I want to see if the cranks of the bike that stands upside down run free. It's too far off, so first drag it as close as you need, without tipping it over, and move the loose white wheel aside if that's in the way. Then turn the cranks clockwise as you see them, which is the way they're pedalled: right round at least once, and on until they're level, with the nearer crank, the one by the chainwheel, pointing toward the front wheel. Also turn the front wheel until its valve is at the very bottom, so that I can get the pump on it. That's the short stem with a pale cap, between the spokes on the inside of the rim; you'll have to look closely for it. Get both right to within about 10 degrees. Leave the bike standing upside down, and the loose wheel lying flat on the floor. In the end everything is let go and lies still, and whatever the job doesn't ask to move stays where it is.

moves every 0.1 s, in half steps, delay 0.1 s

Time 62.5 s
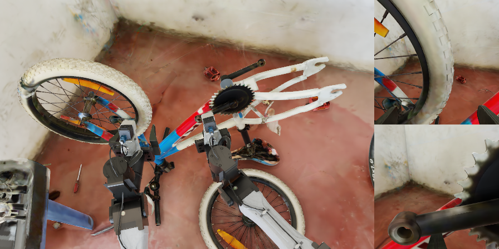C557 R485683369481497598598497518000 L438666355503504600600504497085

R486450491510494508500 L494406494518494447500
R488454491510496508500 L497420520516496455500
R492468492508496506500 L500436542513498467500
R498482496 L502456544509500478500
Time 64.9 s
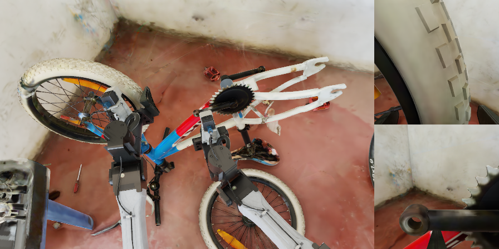C557 R483677368480492598598500520000 L437653375499495600596472500085

L502494498
L502494496
L502494498
L502496498
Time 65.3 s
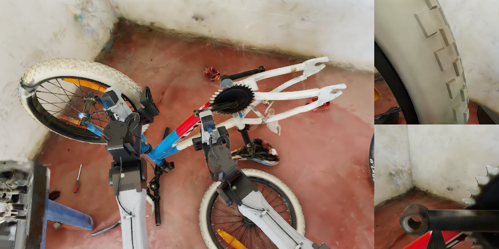C557 R483677368480492598598500520000 L437653375499494600596472499085

L502496498
hold
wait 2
R515510473 L500500498500498502495
R528518449 L500500498500500502495
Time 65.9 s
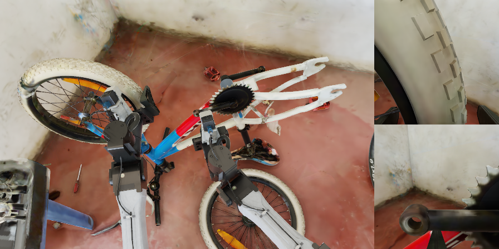C557 R483677368480491598598500520000 L438652375499494600596472499084

R535524436 L498500498500498502492
R549518434502500500500 L498500498500498500492
R559518439508500500500 L498500498500498500492
R562526449506500498500 L498500498500498500492
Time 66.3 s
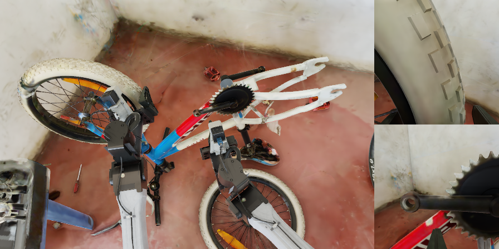C557 R489676359479486597598501521000 L438652375499494600596472499073

R564530453506500498500 L498500498500500500492
R572530455508502498500 L500500498500500500492
R566530459508500498500 L500500498500500500492
R566530457508500498500 L500500498500500500492
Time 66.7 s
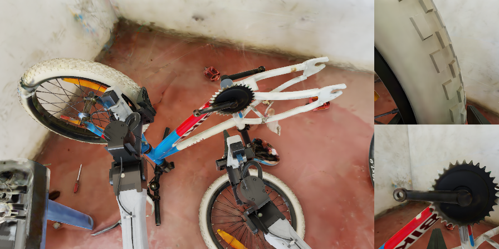C557 R500675350479477595598502522000 L438652375499494600596472499060

R566532457508498498500 L500500498500500500492
R562534459506498498500 L500500498500500500492
R537534476 L504522498495502516492
R514534491496498496500 L508544496491504532492
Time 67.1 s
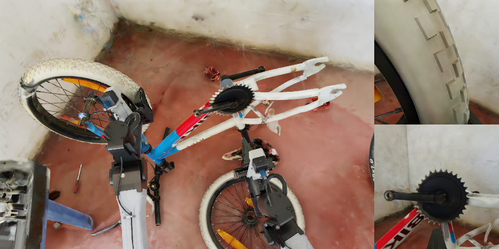C557 R511674343480468593598501522000 L437652375497494600596473501048

R500540502492500494500 L512566495488506545492
R502542504492500494500 L512578495486506553495
R504540504492502496500 L508582498484508555495
R504540506492502496500 L504584498483508557506
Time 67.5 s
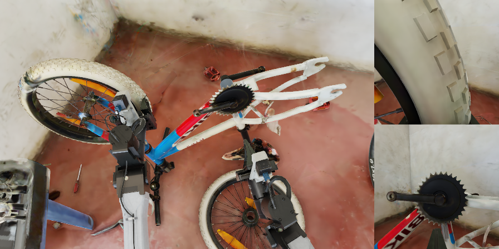C557 R511674342478468592597501524000 L438661375499498600600492501046

R506526504494502498500 L498582498483506557500
R506514502 L492582498485506559500
R504508500 L486580501485506559500
R502504500 L482574501486506555500
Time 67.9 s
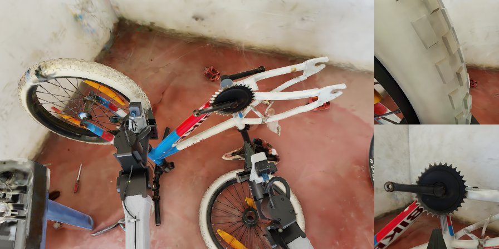C557 R512678342478470593597500523000 L438672374499506600598517500046

L484560501488506545500
L482552501490506540500
L482544503492504536500
L482540503493504532500
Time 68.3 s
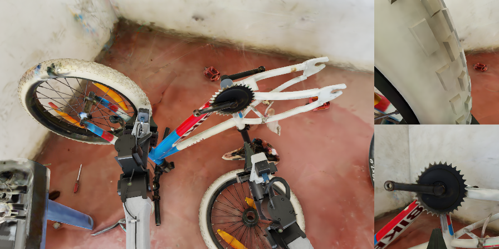C557 R512678342478471593597500523000 L436680374498511599593536498046

L484534503493504528500
L488526505495504524500
L486524505495502522500
L486526505495502522500
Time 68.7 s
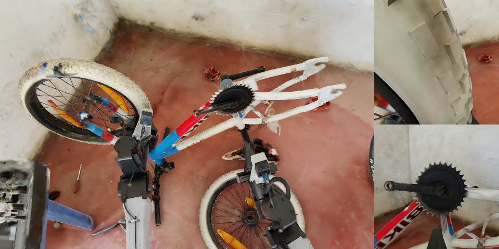C557 R512678342478471593597500523000 L434684373497513599590544497046

L484528503495502524500
L484528503495502524500
L486522505497502520500
L490516504497502516500
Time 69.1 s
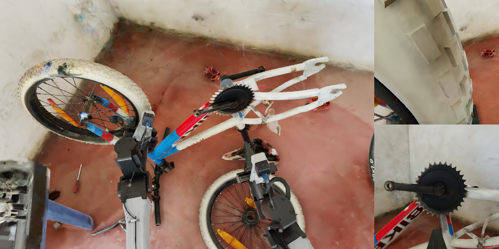C557 R512678342478471593597500523000 L433686373496515599587550496046

L492512504499502512500
L492510504499502512500
L492512504499502512500
L492510504498502510500
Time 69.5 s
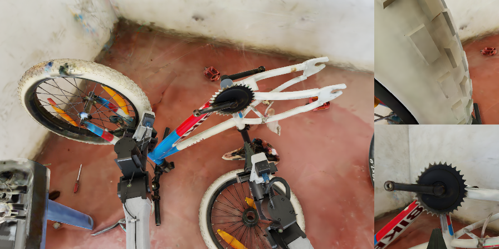C557 R512678342478471593597500523000 L432687373495515599586551496046

L494508504498502508500
L496506504500502508500
L496506504500502506500
L498504504
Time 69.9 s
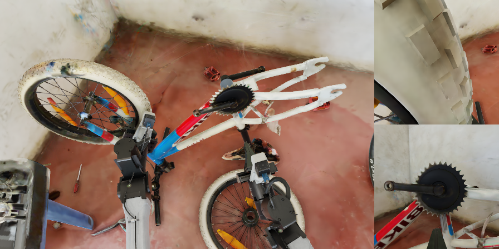C557 R512678342478471593597500523000 L432688373495516599585553496046

hold
hold
R500500500500500500540 L498500500500500502540
R500500500500500500540 L498498498500498502540
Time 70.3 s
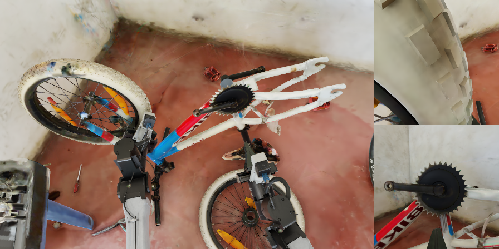C557 R512678342478471593597500523010 L432687374496514599583555496055

R500500500500500500540 L498508496496498494519
R500500500500500500540 L498510496496496490500
R500500500500500500533 L496508466495496488500
R500500500500500500514 L495506436495496486500
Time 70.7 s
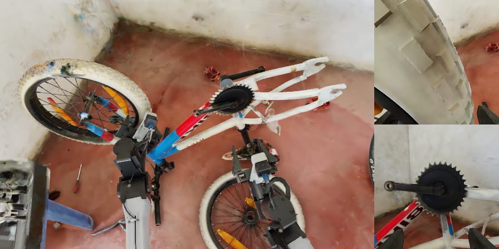C557 R512678342478471593597500523075 L432686374496513599580560496084

L496506410495496486500
L501506430495498486500
L497510432497498482500
L491524430497498478500
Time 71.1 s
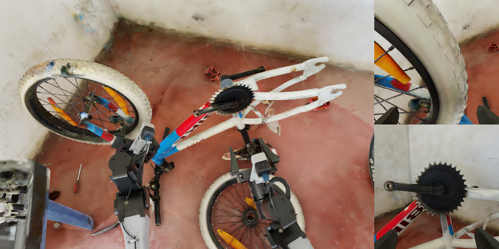C557 R512678342478471593597500523083 L431682362495510599580561498084

L487528429497498476500
L477510433508500466500
L465504442518500453500
L460506446522502445500
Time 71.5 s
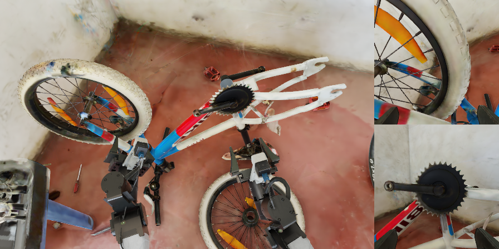C557 R512678342478471593597500523083 L426680350493503600581559504084

L462510450521506439500
L462508450523508437500
L462508452525510435500
L464512456521512435500
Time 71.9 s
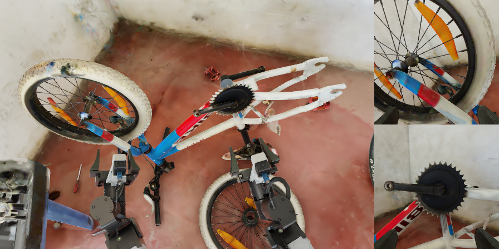C557 R512678342478471593597500523083 L417675340490483598588544517084

L468518463517514437500
L473520473513514441500
L483524487506514450500
L484524491504512452500
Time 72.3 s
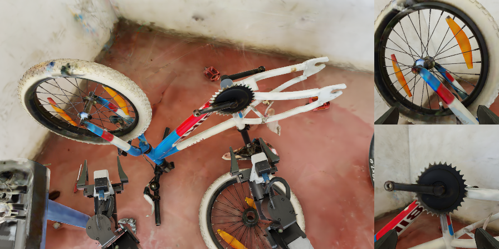C557 R512678342478471593597500523083 L411673333488471595594528520084

L481520489506510458500
L479520489506506460500
L480522491502506460500
L482522493502506462500
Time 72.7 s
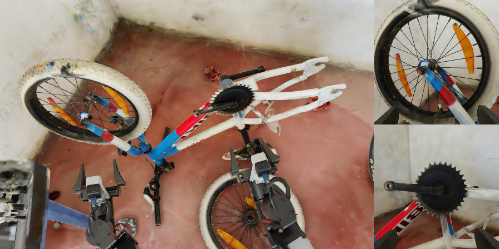C557 R512678342478471593597500523083 L409672331488467594596519519084

L482518491504506464500
L482520493504506464500
L482522495504506464500
L486522499501506468500
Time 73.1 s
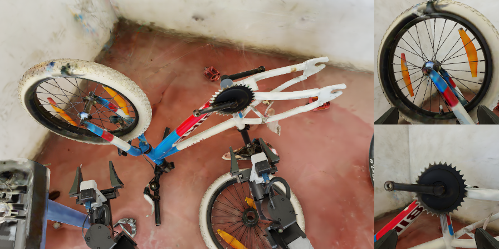C557 R512678342478471593597500523083 L408671328487464592597513519084

L486524503499506470500
L488524505497506472500
L490524504497506474500
L490524504497504474500
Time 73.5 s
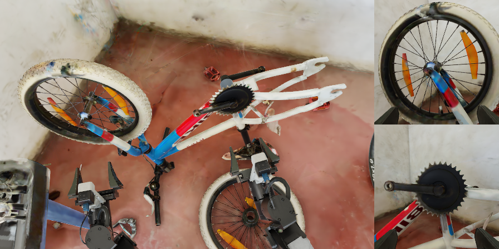C557 R512678342478471593597500523083 L407671328487463592598511519084

L490524504497504474500
L490522504499504476500
L492512502499502482500
L494506500501500488500
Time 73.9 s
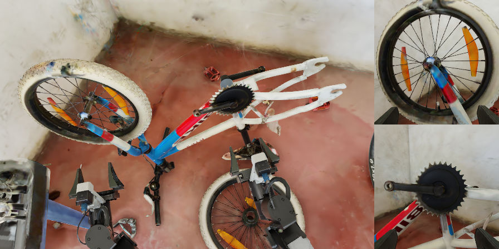C557 R512678342478471593597500523083 L407673328486465593599504517084

L496502500502500494500
hold
hold
hold
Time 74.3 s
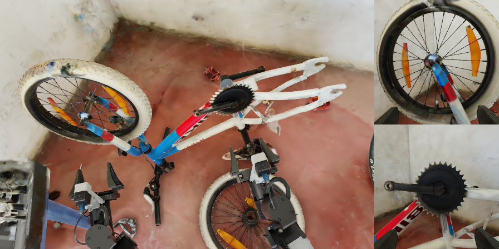C557 R512678342478471593597500523083 L406674328484466593599499516084

hold
hold
hold
hold
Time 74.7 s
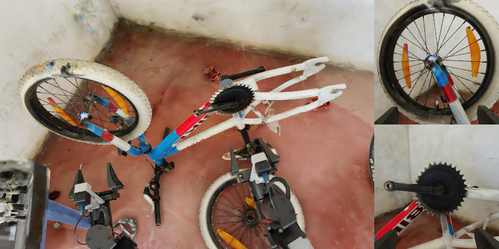C557 R512678342478471593597500523083 L406674328484465592599500517084

hold
hold
hold
hold
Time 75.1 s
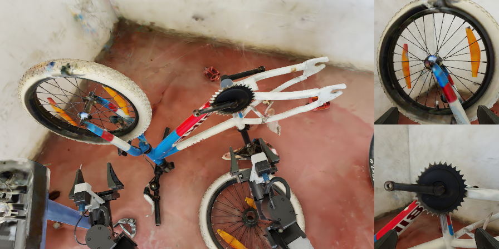C557 R512678342478471593597500523083 L406674328484465592599500517084

hold
hold
hold
hold
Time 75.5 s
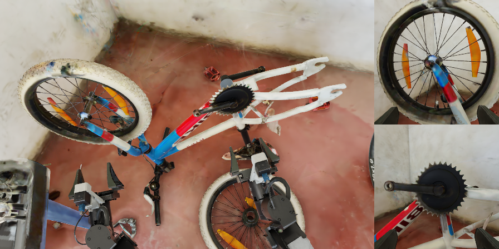C557 R512678342478471593597500523083 L406674328484465592599500517084

hold
hold
hold
hold
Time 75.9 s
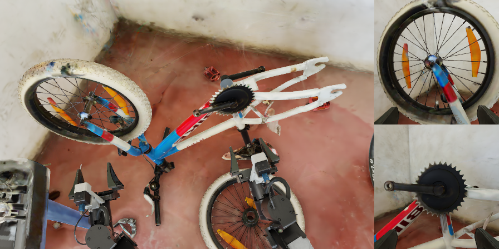C557 R512678342478471593597500523083 L406674328484465592599500517084

done
